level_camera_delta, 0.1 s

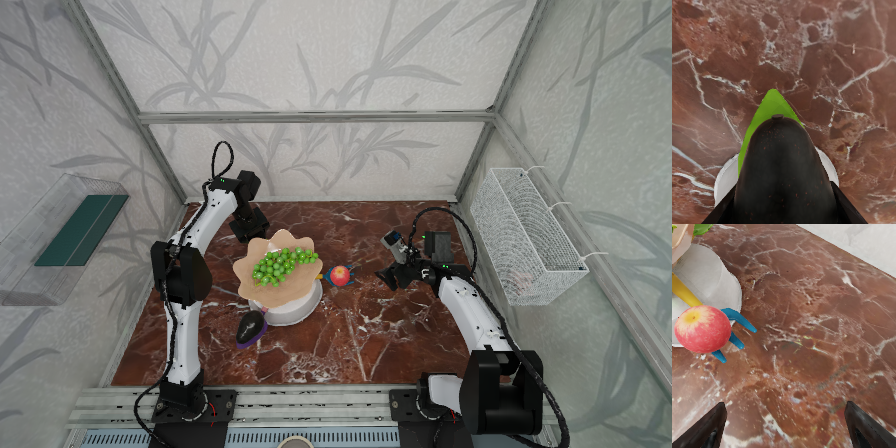R 146 721 453, -56 64 53, 69 1 73, 84. L -266 753 584, 4 99 14, 80 -11 59, 57. Camera 886, 0 76 64, 100 0 0

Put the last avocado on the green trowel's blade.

R500500500500500500499 L499500498501499499493
